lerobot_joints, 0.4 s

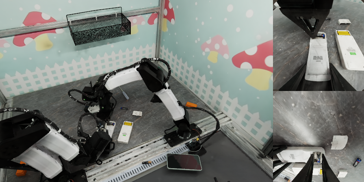R joints 55 123 96 -63 -1 0, 235 32 38, 0 1 -100, 82 -57 -1, 18. L joints -80 76 7 26 -36 -29, 141 77 13, 69 -47 -56, -57 -82 -1, 52. Camera -416 156 759, 71 -33 -63, -43 -90 -1
{"right_j1.pos": 54.7, "right_j2.pos": 122.9, "right_j3.pos": 96.3, "right_j4.pos": -62.5, "right_j5.pos": -0.6, "right_j6.pos": -0.3, "right_grip.pos": 20, "left_j1.pos": -80.5, "left_j2.pos": 76.2, "left_j3.pos": 6.6, "left_j4.pos": 25.9, "left_j5.pos": -36.2, "left_j6.pos": -29.0, "left_grip.pos": 56}

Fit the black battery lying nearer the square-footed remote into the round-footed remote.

{"right_j1.pos": 54.7, "right_j2.pos": 123.1, "right_j3.pos": 97.2, "right_j4.pos": -64.2, "right_j5.pos": -0.4, "right_j6.pos": -0.2, "right_grip.pos": 19, "left_j1.pos": -80.5, "left_j2.pos": 76.2, "left_j3.pos": 6.6, "left_j4.pos": 25.9, "left_j5.pos": -36.2, "left_j6.pos": -29.0, "left_grip.pos": 13}
